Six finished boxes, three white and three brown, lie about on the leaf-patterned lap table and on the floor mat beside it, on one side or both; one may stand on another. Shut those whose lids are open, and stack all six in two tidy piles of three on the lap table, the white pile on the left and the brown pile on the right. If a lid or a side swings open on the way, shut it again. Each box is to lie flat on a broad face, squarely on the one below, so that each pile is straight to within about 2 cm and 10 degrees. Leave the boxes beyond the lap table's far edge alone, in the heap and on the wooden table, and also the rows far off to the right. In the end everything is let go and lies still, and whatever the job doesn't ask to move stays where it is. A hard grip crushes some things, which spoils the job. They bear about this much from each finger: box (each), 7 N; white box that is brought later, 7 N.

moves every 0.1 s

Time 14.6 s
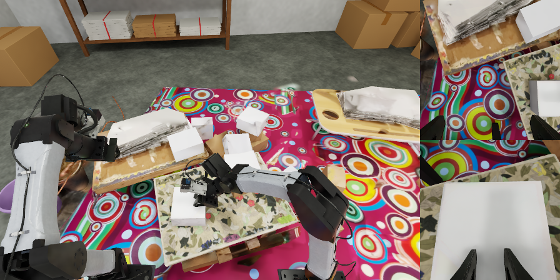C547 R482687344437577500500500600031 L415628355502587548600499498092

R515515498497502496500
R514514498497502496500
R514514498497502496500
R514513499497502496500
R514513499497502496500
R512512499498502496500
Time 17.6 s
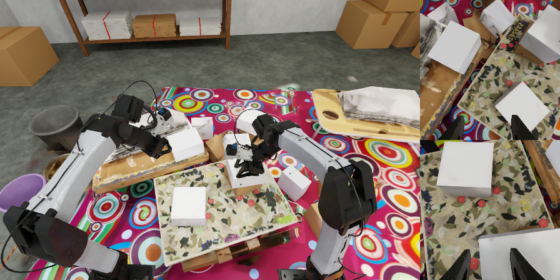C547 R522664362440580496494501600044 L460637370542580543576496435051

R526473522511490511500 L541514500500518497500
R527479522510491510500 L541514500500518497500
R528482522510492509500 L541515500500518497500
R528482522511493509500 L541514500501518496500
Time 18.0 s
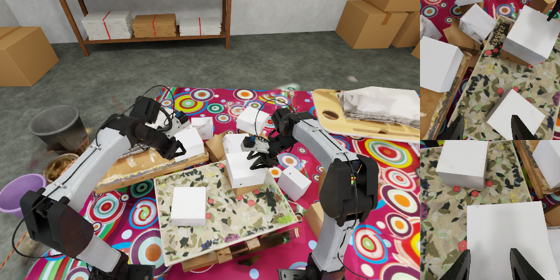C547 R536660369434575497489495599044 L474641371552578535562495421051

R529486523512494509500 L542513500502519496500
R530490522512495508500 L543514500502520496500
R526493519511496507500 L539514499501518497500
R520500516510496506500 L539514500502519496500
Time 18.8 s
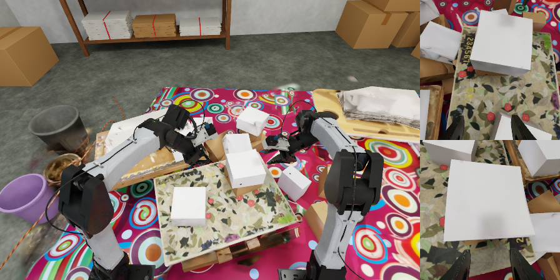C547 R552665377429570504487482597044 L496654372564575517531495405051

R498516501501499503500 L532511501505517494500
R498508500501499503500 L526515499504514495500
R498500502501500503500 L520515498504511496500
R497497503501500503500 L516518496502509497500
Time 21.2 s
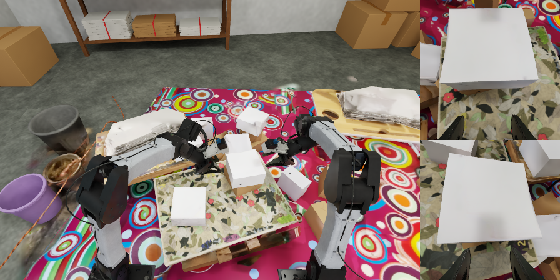C547 R551668377427568503486481597044 L507668371571570509514499401051

hold
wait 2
R502490501501500497500 L500490500
R503479502502500494500 L502480500
R506475504503500490500 L505474501501498500500
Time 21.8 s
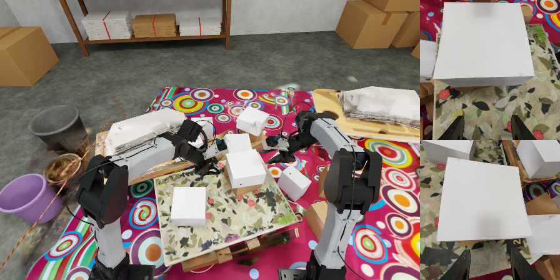C547 R552663379428570505486479597044 L506668370570571507513496401051

R508477503502500487500 L510466507504497498500
R509494502501500487500 L510477508504496498500
R507508502500501488500 L507488508503495499500
R505516499498501491500 L505494508502495500500
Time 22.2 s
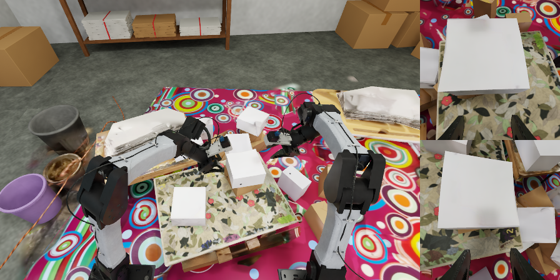C547 R555659381436576508484477596044 L509665370571570508514498401051

R501518497497500493500 L502499507502496500500
R499519495496500496500 L501502506501497501500
R498520493496500497500 L499506504500497501500
R498520493495500497500 L498510503499497502500
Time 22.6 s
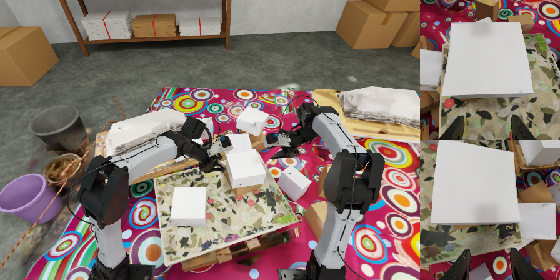C547 R556662381438578509484476596044 L510665371572569510515499401051

R497519492495500497500 L498511502499497502500
R497518493496500498500 L498511503500497502500
R497517492496500498500 L499508502500497501500
R497513492496500498500 L498505502499497502500
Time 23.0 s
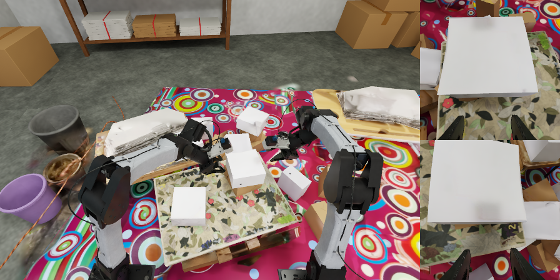C547 R556665381438578508484477596044 L510668371572569510515499401051

R497509493496500498500 L498503502499498502500
R497508493496500498500 L498502503
R497508493496500498500 L498501502
R497507494497500499500 L498500502
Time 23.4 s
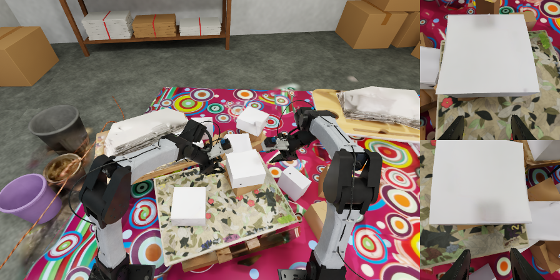C547 R556667380439579507483478596044 L510668371571569510515499401051

R499504496 L498499502
L499498502
L500497502
L501497502
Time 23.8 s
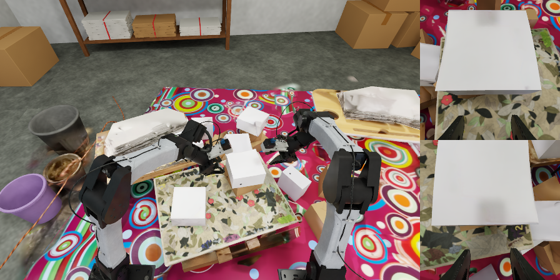C547 R555668379439579505484481597044 L510669371570571511517499401051

L501497502
R499498500 L501496502
R499498500 L501496502
R499498500 L501496502
R500498500 L501496502
R500498500 L501498501
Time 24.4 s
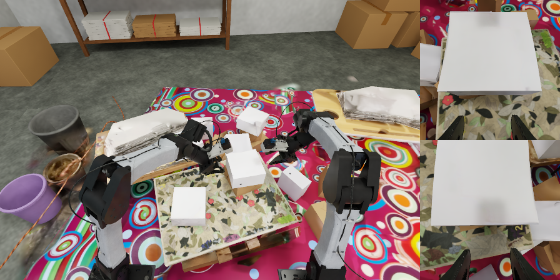C547 R555668379439579506484481597044 L510669372570571511517499401051

R500498500
R500498500
R500498500
R500498500
R500498500
R500498500
R500498500
R500498500
R500498500
R500498500
R500504501 L501503498500499499500
R501509502500499500500 L502507497
R501515501 L500514495
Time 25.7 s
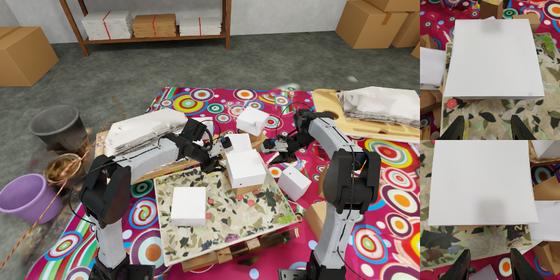C547 R555669380439579506484480597044 L511667373572568513517501402051

R502519500 L497523491497499502500
R501523499 L496528491497499503500
R500523499 L497529492497499503500
R496520498 L500528493497499503500
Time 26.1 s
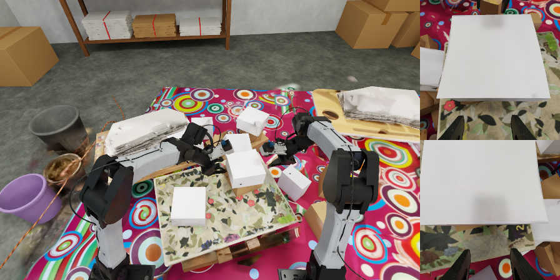C547 R555673380439579507483479596044 L512671373572568514518502402051

R493518497 L502527494496499503500
R490514496 L504522494496499503500
R489510497 L505518495496499503500
R490506497 L505512496497499503500
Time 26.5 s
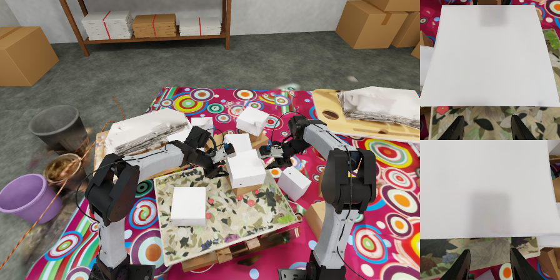C547 R552676379439579506482479596044 L514676372571569512517500402051

R491503497 L506507499
R493502498 L505502501
R494499498 L506499502
R494498499 L505499501
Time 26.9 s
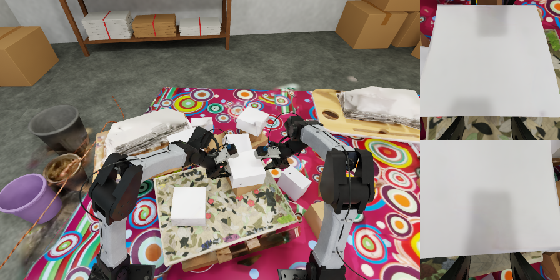C547 R550677379439579505482480596044 L516676372571570512518499402051

R494497499 L505500500
R493496498 L505498500
R493496498 L504498500
R493496498 L504498500
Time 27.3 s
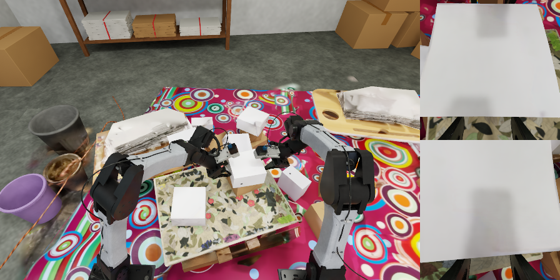C547 R550677379441580506483481597044 L516676372570571512518499402051

R492496498 L504499499
R492496498 L504499499
R492496498 L504499499
R492496498 L504499499
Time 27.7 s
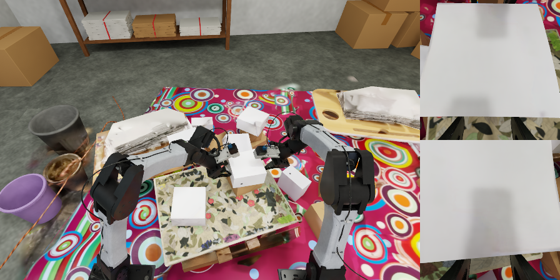C547 R550677379442581506483481597044 L516676372570571512519499402051

R493496498 L504499499
R493496498 L504499499
R493496498500499503500 L503499500
R493497498500499503500 L503499499
R493493498500499503500 L504495499
